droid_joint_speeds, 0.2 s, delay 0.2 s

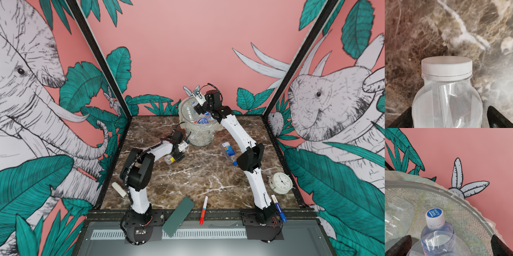R joints 29 137 148 -34 3 -27, 594 8 299, 83 39 -40, 55 -72 43, 85. L joints -27 107 68 -34 -5 27, 369 161 28, 29 -5 -96, -74 -65 -19, 78. Camera -101 61 890, 63 -1 -78, -1 -100 0

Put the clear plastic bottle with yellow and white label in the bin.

[0.01, -0.17, -0.12, -0.07, 0.01, 0.02, 0.06, 0.01, 0.00, 0.02, -0.01, 0.02, 0.01, 0.34]
